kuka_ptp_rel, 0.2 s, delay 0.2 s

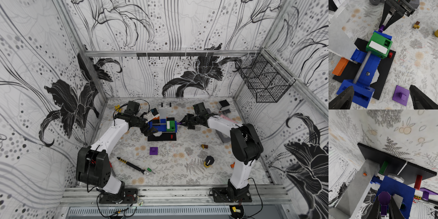R joints 21 109 73 -17 -30 112, 410 -62 101, 31 65 -69, -91 0 -41, 15. L joints -14 88 71 -43 36 43, 336 124 189, 26 -65 -71, -92 -38 0, 82. Camera -129 58 895, 64 0 -77, -1 -100 -1

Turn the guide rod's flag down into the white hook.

R: PTP_REL {A1 0.79, A2 -1.54, A3 -5.71, A4 9.45, A5 2.30, A6 -0.85}
R: GRIP(0.0)
L: GRIP(83.4)
